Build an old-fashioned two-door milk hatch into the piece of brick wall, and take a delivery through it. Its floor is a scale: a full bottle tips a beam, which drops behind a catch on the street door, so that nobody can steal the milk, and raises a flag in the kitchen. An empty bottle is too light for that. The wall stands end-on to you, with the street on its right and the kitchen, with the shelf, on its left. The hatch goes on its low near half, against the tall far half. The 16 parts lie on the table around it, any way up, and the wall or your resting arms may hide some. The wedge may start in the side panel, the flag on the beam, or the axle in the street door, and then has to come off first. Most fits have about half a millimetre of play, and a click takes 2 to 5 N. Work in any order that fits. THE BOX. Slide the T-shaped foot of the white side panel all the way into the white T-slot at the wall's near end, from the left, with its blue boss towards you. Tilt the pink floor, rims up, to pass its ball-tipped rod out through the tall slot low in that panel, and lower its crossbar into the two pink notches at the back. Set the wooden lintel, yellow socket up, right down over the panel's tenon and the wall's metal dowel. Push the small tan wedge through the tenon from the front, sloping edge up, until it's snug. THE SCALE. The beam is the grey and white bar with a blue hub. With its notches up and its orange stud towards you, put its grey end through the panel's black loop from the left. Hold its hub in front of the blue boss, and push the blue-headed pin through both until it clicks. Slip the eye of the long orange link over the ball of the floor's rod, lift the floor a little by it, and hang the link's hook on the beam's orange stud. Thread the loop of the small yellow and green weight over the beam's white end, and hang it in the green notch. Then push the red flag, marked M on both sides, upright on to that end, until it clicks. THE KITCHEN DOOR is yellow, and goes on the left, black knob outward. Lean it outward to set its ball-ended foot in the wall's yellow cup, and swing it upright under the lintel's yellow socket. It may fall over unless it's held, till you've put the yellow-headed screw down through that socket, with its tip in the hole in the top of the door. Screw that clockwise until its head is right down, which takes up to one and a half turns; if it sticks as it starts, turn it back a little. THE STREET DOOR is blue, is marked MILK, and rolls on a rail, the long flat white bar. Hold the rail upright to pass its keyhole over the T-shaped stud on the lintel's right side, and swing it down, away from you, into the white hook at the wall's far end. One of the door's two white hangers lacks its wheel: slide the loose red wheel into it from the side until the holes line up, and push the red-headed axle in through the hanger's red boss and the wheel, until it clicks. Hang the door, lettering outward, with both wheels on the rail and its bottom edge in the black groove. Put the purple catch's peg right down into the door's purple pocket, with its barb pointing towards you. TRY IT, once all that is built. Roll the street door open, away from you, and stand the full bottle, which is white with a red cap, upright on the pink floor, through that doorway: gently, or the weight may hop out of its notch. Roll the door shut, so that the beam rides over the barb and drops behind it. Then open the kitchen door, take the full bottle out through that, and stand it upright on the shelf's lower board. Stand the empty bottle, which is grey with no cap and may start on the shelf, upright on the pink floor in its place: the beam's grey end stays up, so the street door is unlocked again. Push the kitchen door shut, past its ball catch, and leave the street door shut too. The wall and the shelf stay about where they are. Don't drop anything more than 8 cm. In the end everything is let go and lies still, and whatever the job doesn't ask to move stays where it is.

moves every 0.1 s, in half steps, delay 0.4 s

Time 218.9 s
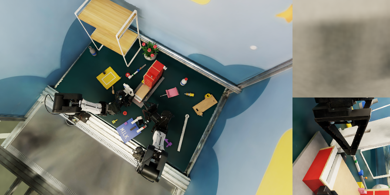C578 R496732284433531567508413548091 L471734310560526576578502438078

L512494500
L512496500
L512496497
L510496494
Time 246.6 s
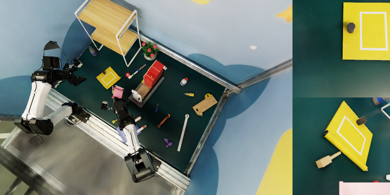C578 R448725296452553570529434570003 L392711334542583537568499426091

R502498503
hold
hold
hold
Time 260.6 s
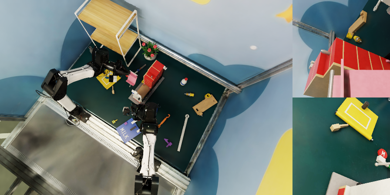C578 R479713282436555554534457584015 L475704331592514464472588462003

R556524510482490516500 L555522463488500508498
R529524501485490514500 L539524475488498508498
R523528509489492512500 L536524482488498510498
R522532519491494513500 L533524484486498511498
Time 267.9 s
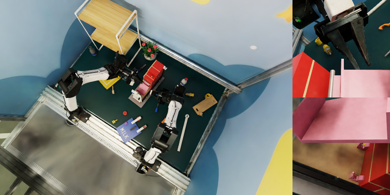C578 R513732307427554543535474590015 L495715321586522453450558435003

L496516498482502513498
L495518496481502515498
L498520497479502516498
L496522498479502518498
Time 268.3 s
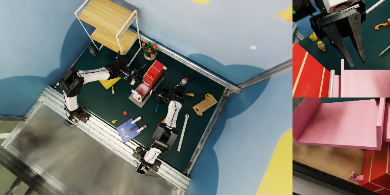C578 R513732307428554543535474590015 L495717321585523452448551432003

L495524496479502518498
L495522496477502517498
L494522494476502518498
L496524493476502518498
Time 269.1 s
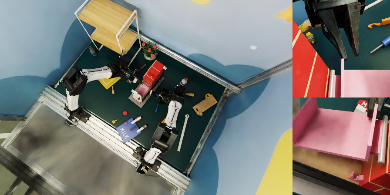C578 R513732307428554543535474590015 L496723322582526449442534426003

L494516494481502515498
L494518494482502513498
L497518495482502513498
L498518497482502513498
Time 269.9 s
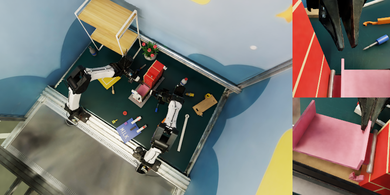C578 R513732307428554543535474590015 L496728322579527445440518422003

L498518494488502508498
L497512495490502506498
L497506495493502504498
L497500495495502503498
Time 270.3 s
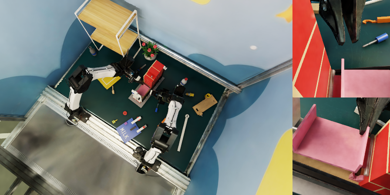C578 R513732307428554543534474590015 L496731323578528444440511421003

L497500495495502503498
L496500493495502503498
L496500493495502503498
L496500493495502503498
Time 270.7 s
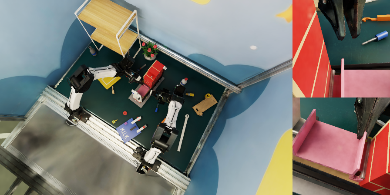C578 R513732307428554543534474590015 L497733323578528444440509421003

L497500495
hold
hold
hold
hold
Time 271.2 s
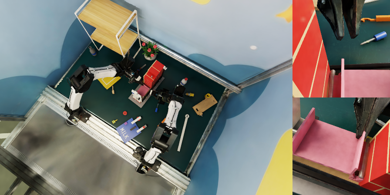C578 R513732307428554543534474590015 L496733323577528443439507421003

hold
L502498496
L503498493502502496498
L503498493
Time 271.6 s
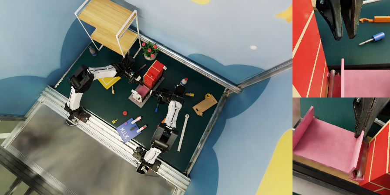C578 R513732307428554543534474590015 L496733322577528442439506421003

L502498496
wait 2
L502506499502500499498
L501510497
L501516497497500502498
L501522497495500503498
L500522496496500505498
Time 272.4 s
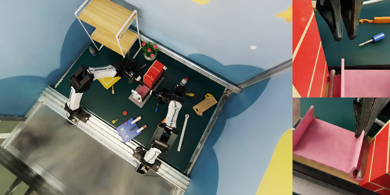C578 R513732307428554543534474590015 L496733322577527442439506421003

L501516497
L499510498
L499508498
L499508498
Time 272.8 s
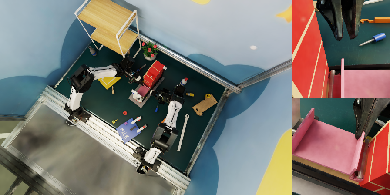C578 R513732307428554543534474590015 L496734322577527442439506421003

L501508497
L499508498
L499508498
L499508498
L499508498
L499506498
L499506498
L500504500
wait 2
L502502499500500500514
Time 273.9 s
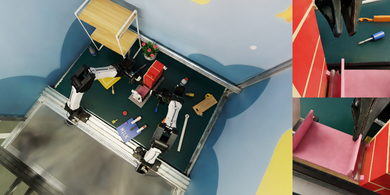C578 R513732307428554543534474590015 L496735322577527442438505421003

L502500499500500500510
L502500499500500500508
hold
hold
hold
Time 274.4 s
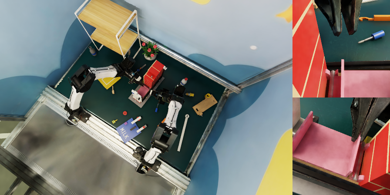C578 R513732307428554543534474590015 L496735322577527442439504421009

R522498505499516503500 L478498507498502501500
R545494512500534504500 L457496515497504502500
R565494501497550507509 L442488528
R577490494496558509509 L430482539
R578490493496560509510 L434472545498500501500
R578492493498558508506 L446458542500500496500
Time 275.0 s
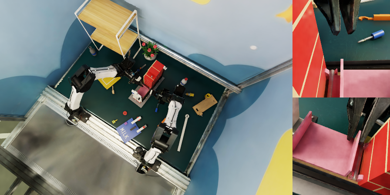C578 R514732307428554545537474589015 L496736322576527441438504422013

R577496491495558508508 L452456547500496493500
R578496488495560508506 L456456554501494490500
R578496488495560508508 L463458550501494490500
R579496486496560509505 L472458542501494490500
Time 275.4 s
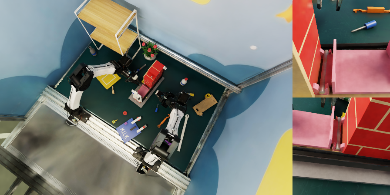C578 R524732304441553561560479577027 L489737325574530440437501423013

R581496486498560508508 L480462532501496490500
R582496484498562508506 L484462527501496490500
R582496484497562507508 L486462526499496491500
R582494484497562507505 L486464526499496491500
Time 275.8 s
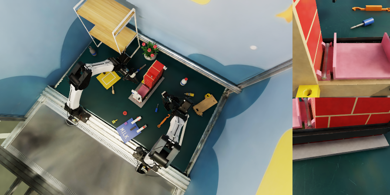C578 R532733301455554572578484561036 L485736328574530440437501423013

R583494481497562507508 L487466525499496491500
R583496478497562507506 L489470524502496492500
R584498475497562507508 L492474521503496493500
R583498474497562507505 L496478517504498495500
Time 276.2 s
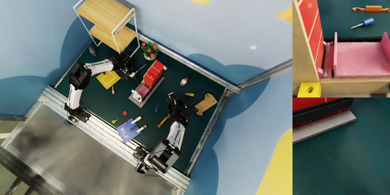C578 R544733297477555580594490534047 L484735329574530440437501422013

R582498472497564507508 L502484506505500497500
R582498472499564506506 L506488498505502497500
R582498469499564506508 L506496491
R582496469498564504505 L505500490
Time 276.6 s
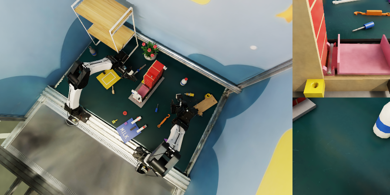C578 R553734295495558581599494510055 L483733331576527440438500422013

R583496466498564504508 L505504490
R584494468498564504506 L505504490
R586492467498566504508 L505504490
R587490469498566504505 L505504490
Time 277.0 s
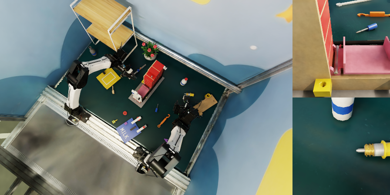C578 R564735291517562576598499479066 L482731333577527442439503421013

R587496469498566504508 L504502491
R583506466494564506506 L505504492
R563516469494550506500 L503506493
R556518472494544506506 L501506494
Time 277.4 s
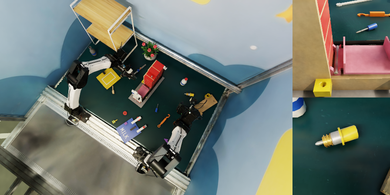C578 R573735287534565568590500456074 L482731333577527442439503421013

R550514475496540505505 L501506494
R552510481497538502500 L501506494
R544508484498530501500 L501506494
R538510485498526501505 L501506494
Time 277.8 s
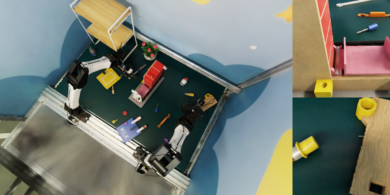C578 R583733284549567556575501434082 L482730333577527442439504421013

R536510486498522501505 L501506497
R537508491499522498500 L499506498
R538506493499520498500 L498506501
R538506493499520498500 L498506501
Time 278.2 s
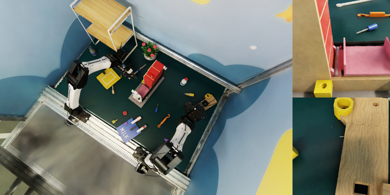C578 R588734282555570547564501423088 L482730333577527442439504421013

R535506492499518498500 L498506501
R528508492499516498500 L498504501
R521510492499512498500 L500504500
R519510493499510498500 L500504500
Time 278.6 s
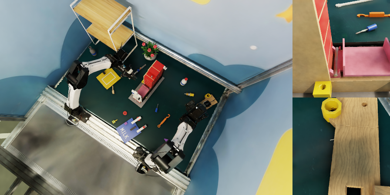C578 R591733282557570542559501419091 L483730333577527442439504421013

R518510495501510497500 L500504500
R518510495501508497500 L500504500
R517506496501506497500 L500504500
R514498500502504496500 L500504500
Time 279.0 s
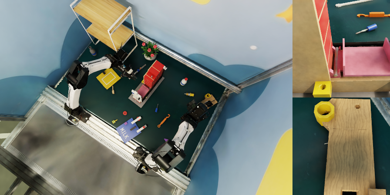C578 R593733281558571540556501417091 L483730333577527442439504421013

R510490505504502495500 L500504500
R507490507 L500504500
R503496505
R499500503
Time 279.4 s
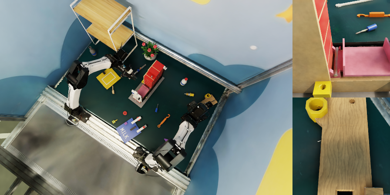C578 R594736280559572537553500415091 L483730333577527442439504421013

hold
R497502499
R497504499
R497504499
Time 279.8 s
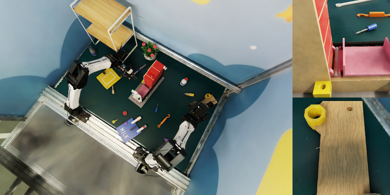C578 R595734281561570538552501415091 L483730333577527442439504421013

R497504499
R497504499
R497504499
R497504499
R497504499
R497504499
R497502499
R497502499
R497502499
hold
R516522511
R536542522
R537538524
R543532523
R542514521506498494500
R548506527506498491500
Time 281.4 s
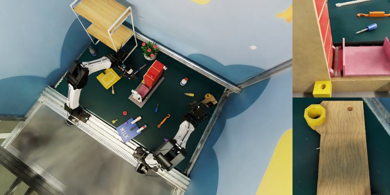C578 R596735281561570538552501415091 L483730333577527442439504421013

R536504520505498492500
R530504517504498495500
R527502516
R526502514
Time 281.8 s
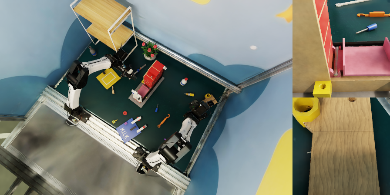C578 R601745284559572536552501414091 L483730333577527442439504421013

R524504511502500496500
R520504509
R520506509
R519508507
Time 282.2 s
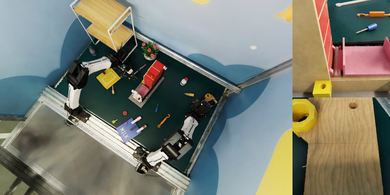C578 R604748286559572537552501415091 L483731333577527442439504421013

R517510508
R512508504
R508506502
R506504498
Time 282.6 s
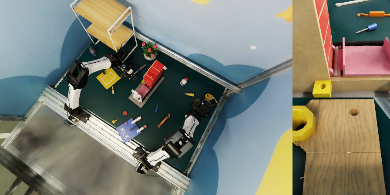C578 R607749287560571537552501415091 L483731333577527442439504421013

R506504498
R506504498
R504504500
hold
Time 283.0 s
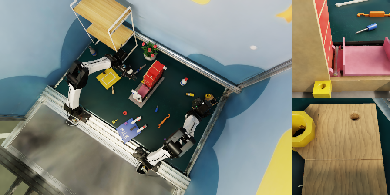C578 R608750288560570538552501415091 L483731333577527442439504421013

hold
R501494502
R501494502
R501494502
R501492502499500498470
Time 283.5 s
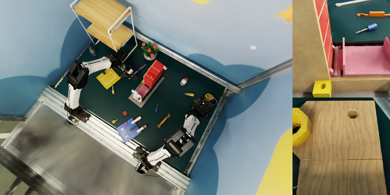C578 R608751288560571537552501414091 L483731333577527442439504421013

R503490501499500498470
R501492502499500498460
R503492501499500498460
R501494502499500498460
R503494501499500498460
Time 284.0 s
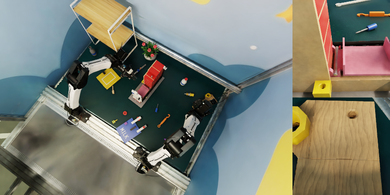C578 R609751288560571537552501415077 L483731333577527442439504421013

R501494502
R501494502
R501494502
R503494501
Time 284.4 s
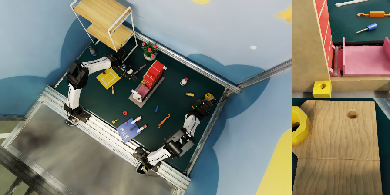C578 R609750288560571537552501415077 L483731333577527442439504421013

R503494501
R501494502
R500496500
R500496500
R502496499
R502496499
R502496499
R501496502
R501496502
R501496502
R502496499
R500496500
R501496502
R501496502
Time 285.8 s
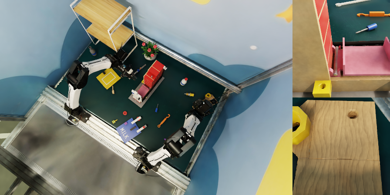C578 R609750288560571537552500415077 L483731333577527442439504421013

hold
R501496502
R499496503
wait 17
R500498500500500500516
R500498500500500500516
R500498500500500500514
R498502497
R495508496
R495510496
R495510496
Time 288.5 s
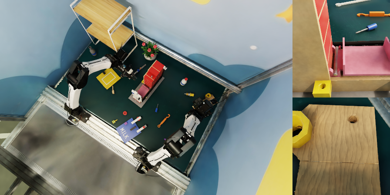C578 R609750288561570537552500415091 L483731333577527442439504421013

R497510495
R497510495
R495510496
R496508498
R496506498
R499506498
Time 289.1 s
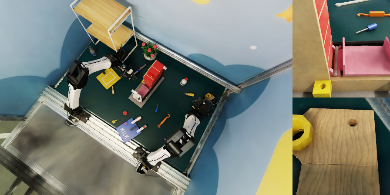C578 R610749288561569537552500415091 L483731333577527442439504421013

R499504498
hold
hold
hold
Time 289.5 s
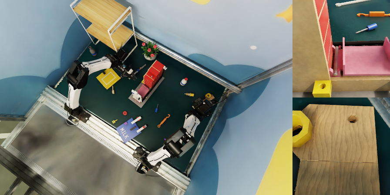C578 R609749288561570537552500415091 L483731333577527442439504421013

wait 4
R484490494
R469478489499498503500
R459462481
R462442481
R463434486
R461440487
R470466490
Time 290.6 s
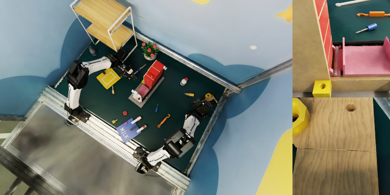C578 R607750286559572535552499415091 L483731333577527442439504421013

R480488494
R488502496
R490508495
R493502497
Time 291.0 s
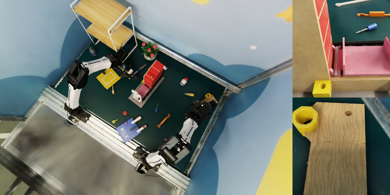C578 R602740283560570537553500415091 L483731333577527442439504421013

R498496501
R501492502
R501492502
R503492501
